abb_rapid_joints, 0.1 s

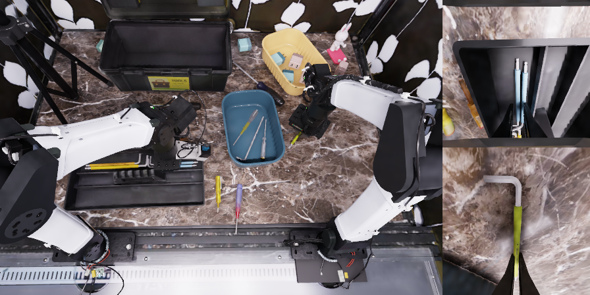R joints 5 108 67 -47 0 42, 328 -273 15, 2 1 -100, -60 -80 -2, 7. L joints -39 99 60 -49 -1 49, 228 121 24, 0 0 -100, -100 -4 0, 16. Camera 0 0 700, 38 -3 -93, -1 -100 3
T_ROB_R: MoveAbsJ [5.1,107.6,66.6,-47.5,0.0,41.6], vmax, fine, tool0;
T_ROB_R: g_MoveTo 7.2;
T_ROB_L: MoveAbsJ [-38.6,98.9,59.7,-49.1,-0.8,48.9], vmax, fine, tool0;
T_ROB_L: g_MoveTo 15.9;

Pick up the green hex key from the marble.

T_ROB_R: MoveAbsJ [5.2,105.8,67.0,-50.1,-0.6,40.8], vmax, fine, tool0;
T_ROB_R: g_MoveTo 0.0;
T_ROB_L: MoveAbsJ [-38.1,97.5,61.0,-50.7,0.0,48.3], vmax, fine, tool0;
T_ROB_L: g_MoveTo 22.1;
